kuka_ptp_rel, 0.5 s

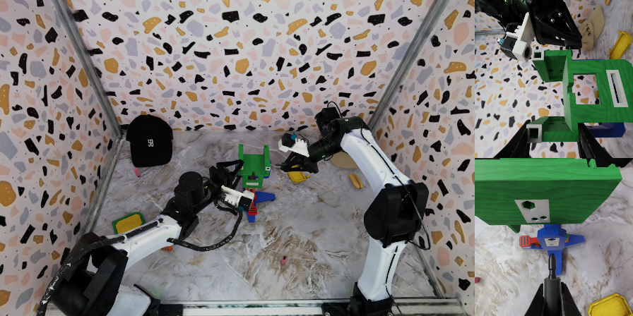R joints 11 114 111 -75 -44 -72, 384 -115 216, 4 70 -71, 100 -5 0, 13. L joints -31 80 38 40 15 90, 342 42 258, 69 -73 -1, -1 0 -100, 46. Camera -139 70 867, 65 -3 -76, -2 -100 3

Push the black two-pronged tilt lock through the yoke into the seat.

R: PTP_REL {A1 0.74, A2 0.01, A3 -0.24, A4 0.63, A5 0.09, A6 0.38}
R: GRIP(0.0)
L: PTP_REL {A1 0.44, A2 2.79, A3 -2.78, A4 5.69, A5 0.45, A6 0.09}
L: GRIP(32.8)
